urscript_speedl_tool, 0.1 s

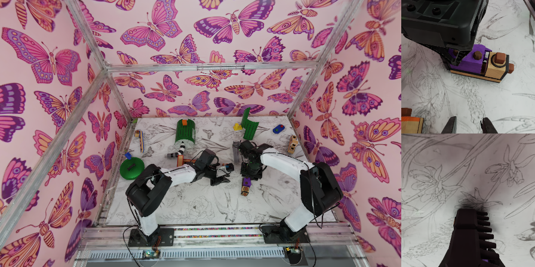R 240 836 366, -1 100 -1, 96 0 -27, 32. L 130 810 350, 82 57 -3, -3 0 -100, 26. Camera 888, -1 78 62, 100 1 0

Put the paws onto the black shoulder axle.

speedl(in_tool([0.000, 0.000, 0.000, 0.00, 0.00, 0.00]), a=5) # right
rq_move(108) # right
speedl(in_tool([0.000, 0.000, 0.000, 0.00, 0.00, 0.00]), a=5) # left
rq_move(184) # left
